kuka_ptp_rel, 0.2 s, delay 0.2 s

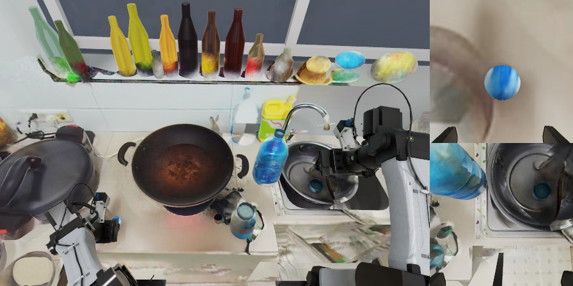R joints -12 78 98 -84 -7 -11, 277 -315 471, 45 3 -89, 2 -100 -3, 92. L joints 45 55 28 -41 19 40, 180 384 231, 47 2 -88, 3 -100 0, 69. Camera -102 48 988, 66 -2 -75, 0 -100 3

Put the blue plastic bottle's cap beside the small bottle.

L: PTP_REL {A1 -0.18, A2 0.08, A3 -0.23, A4 0.31, A5 -0.05, A6 -0.16}
L: GRIP(68.3)
